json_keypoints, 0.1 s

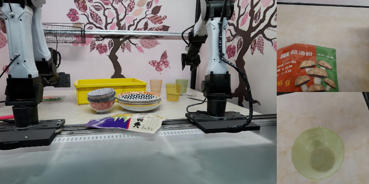R 476 -409 166, 69 -8 -72, -18 -98 -7, 46. L 389 329 96, 92 12 -37, 13 -99 -2, 93. Camera -530 57 216, 97 -16 -18, -16 -99 0
{"right": {"points": [392.8, -399.7, 252.1, 481.7, -376.3, 168.2, 469.6, -441.4, 163.4]}, "left": {"points": [278.2, 314.4, 140.8, 395.8, 273.4, 95.3, 381.4, 385.1, 97.1]}}

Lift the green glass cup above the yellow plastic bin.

{"right": {"points": [409.4, -414.9, 254.6, 479.8, -385.2, 156.4, 468.5, -449.6, 150.7]}}
